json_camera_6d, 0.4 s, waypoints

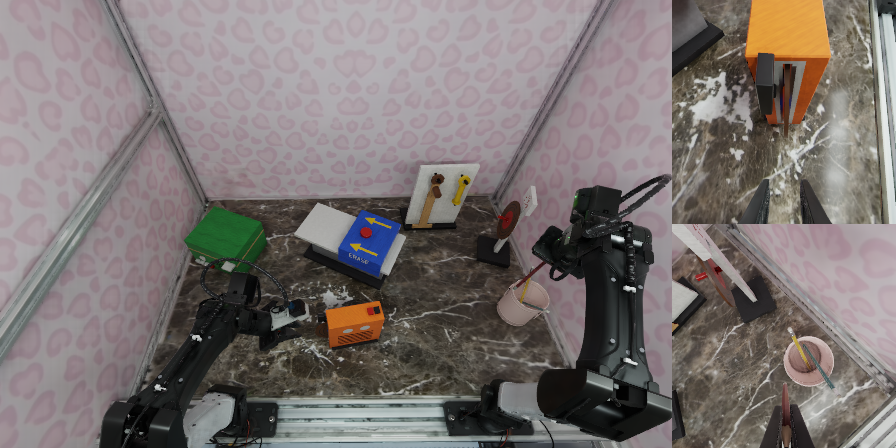R 495 76 711, 29 23 93, 72 58 -37, 6. L -101 271 787, 71 35 61, 18 75 -64, 22. Camera 887, 0 -64 -77
{"right": {"position": [0.495, 0.076, 0.711], "rotation": [0.625, -0.780, -0.002, 0.724, 0.581, -0.373], "gripper": 0.006}, "left": {"position": [-0.101, 0.271, 0.787], "rotation": [0.682, -0.561, -0.470, 0.175, 0.748, -0.640], "gripper": 0.022}}

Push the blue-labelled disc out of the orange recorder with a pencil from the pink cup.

{"right": {"position": [0.519, 0.069, 0.703], "rotation": [0.584, -0.808, -0.080, 0.707, 0.554, -0.439], "gripper": 0.000}, "left": {"position": [-0.102, 0.279, 0.796], "rotation": [0.649, -0.564, -0.510, 0.176, 0.764, -0.621], "gripper": 0.022}}
